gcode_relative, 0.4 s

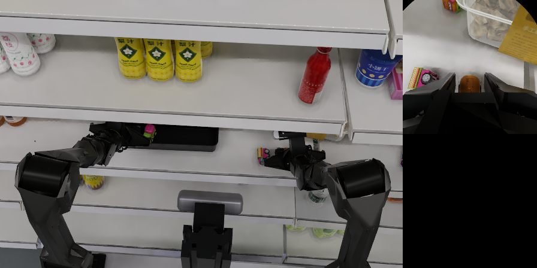R 366 -199 35, 66 13 -74, 20 -98 1, 37. L 381 228 83, 67 -14 -73, 21 98 0, 41. Camera -255 -9 1248, 48 3 -88, 7 -100 0

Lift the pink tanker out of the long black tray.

T1 G91 G1 X-6.9 Y-1.3 Z6.5 A0.0 B0.0 C0.0 S35.4
T2 G91 G1 X0.0 Y0.0 Z0.0 A0.0 B0.0 C0.0 S40.9
